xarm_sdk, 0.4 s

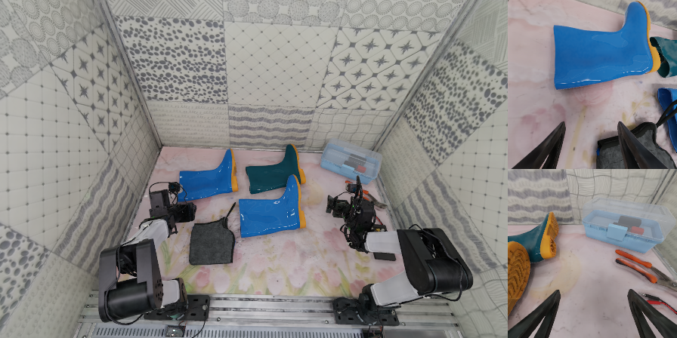R 389 -294 95, 91 -4 -40, -4 -100 1, 92. L 327 340 77, 67 -16 -72, -1 -98 21, 70. Camera -114 93 874, 64 -2 -77, 2 -100 4
right.set_servo_cartesian([389.3, -293.7, 94.7, 179.2, -66.1, -1.7])
right.set_gripper_position(850)
left.set_servo_cartesian([326.6, 339.7, 76.6, 163.5, -41.0, 10.6])
left.set_gripper_position(651)

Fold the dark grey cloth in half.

left.set_servo_cartesian([269.6, 337.5, 83.1, 150.2, -21.6, 9.3])
left.set_gripper_position(495)
